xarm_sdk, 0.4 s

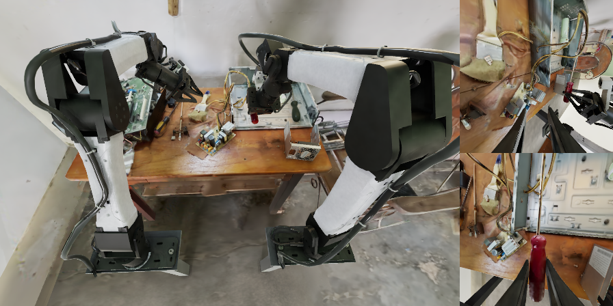R 398 -102 129, 37 21 -91, 9 -98 -18, 23. L 460 91 143, 13 -73 -67, -2 -68 73, 29. Camera -81 5 560, 58 -4 -81, -4 -100 2
right.set_servo_cartesian([398.2, -102.0, 129.1, -168.5, -22.4, 1.1])
right.set_gripper_position(213)
left.set_servo_cartesian([460.5, 91.1, 143.5, 132.7, -6.0, 4.5])
left.set_gripper_position(272)

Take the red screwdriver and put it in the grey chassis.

right.set_servo_cartesian([446.1, -137.6, 125.9, -174.6, -22.3, 6.3])
right.set_gripper_position(0)
left.set_servo_cartesian([471.5, 116.0, 127.9, 145.6, -8.7, 0.5])
left.set_gripper_position(282)
